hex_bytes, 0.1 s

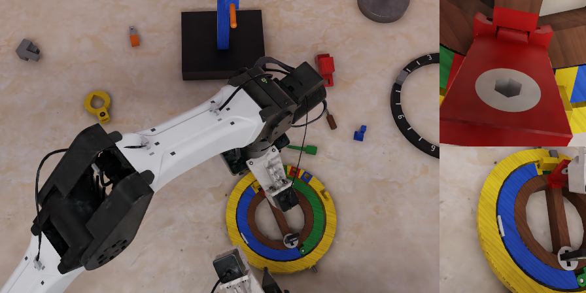R 56 777 114, -1 65 76, 90 -33 30, 31. L 45 820 328, -6 99 14, -86 2 -51, 25. Camera 845, 0 92 39, 100 0 0

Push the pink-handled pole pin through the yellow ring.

800800800800800800AC8800800800800800800B96
